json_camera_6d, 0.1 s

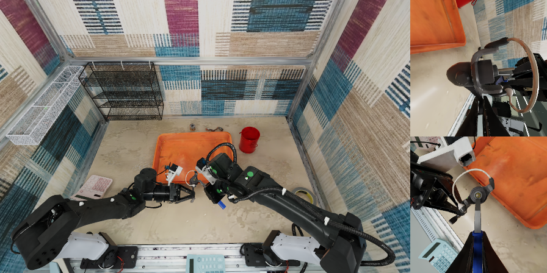R 12 202 729, -46 34 82, 68 -46 57, 15. L -53 227 756, 96 11 25, 27 -40 -88, 10. Camera 869, -1 -63 -78
{"right": {"position": [0.012, 0.202, 0.729], "rotation": [-0.572, -0.820, 0.026, 0.682, -0.458, 0.571], "gripper": 0.015}, "left": {"position": [-0.053, 0.227, 0.756], "rotation": [-0.007, -0.912, 0.410, 0.273, -0.397, -0.876], "gripper": 0.010}}

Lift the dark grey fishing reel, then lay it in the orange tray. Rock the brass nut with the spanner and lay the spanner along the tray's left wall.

{"right": {"position": [0.020, 0.189, 0.707], "rotation": [-0.580, -0.814, 0.020, 0.669, -0.463, 0.581], "gripper": 0.000}, "left": {"position": [-0.058, 0.236, 0.764], "rotation": [-0.015, -0.894, 0.449, 0.304, -0.432, -0.849], "gripper": 0.000}}
